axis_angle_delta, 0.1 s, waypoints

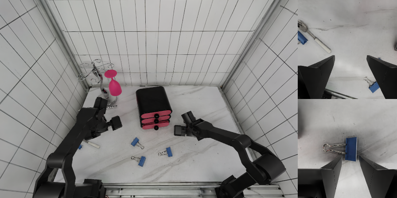R 327 -185 25, 40 -3 -92, -9 -100 0, 35. L 279 292 136, 19 4 -98, 39 -92 4, 67. Camera -41 58 802, 64 0 -77, 0 -100 0

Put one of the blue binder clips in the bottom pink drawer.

right position: 0.0 0.0 1.4; rotation: -0.91 -0.37 -0.21 0.5; gripper: 3.6
left position: 0.0 0.0 0.0; rotation: 0.97 0.25 -0.08 0.3; gripper: 6.8
